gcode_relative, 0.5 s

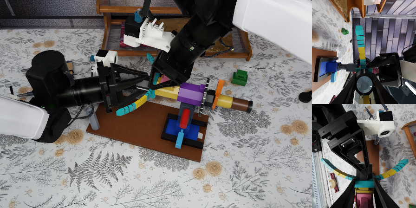R 327 -8 194, 5 51 -86, 95 -29 -12, 38. L 335 25 173, 22 -97 -2, 3 -1 100, 36. Camera -30 4 590, 59 -2 -81, -2 -100 1

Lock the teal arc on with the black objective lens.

T1 G91 G1 X1.3 Y-0.9 Z-0.2 A0.0 B0.0 C0.0 S0.0
T2 G91 G1 X0.2 Y-0.4 Z0.4 A-0.2 B-0.1 C-0.2 S0.0
